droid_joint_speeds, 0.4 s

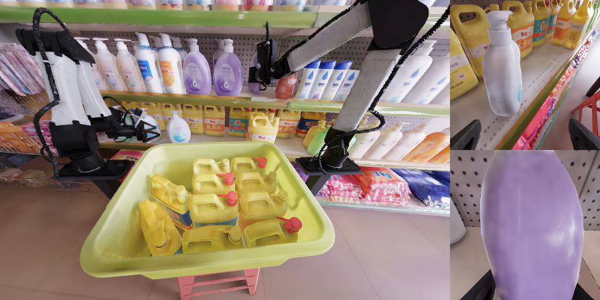R joints 40 94 59 20 47 8, 427 -218 401, 98 -13 -18, -13 -99 5, 63. L joints 15 123 22 55 67 44, 299 338 147, 49 -82 -29, -86 -51 2, 94. Camera -326 -5 495, 79 -5 -61, -5 -100 2

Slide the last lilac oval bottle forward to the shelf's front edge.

[0.04, -0.11, -0.11, -0.01, -0.05, -0.01, 0.77, 0.00, 0.00, 0.00, 0.00, 0.00, 0.00, 0.00]
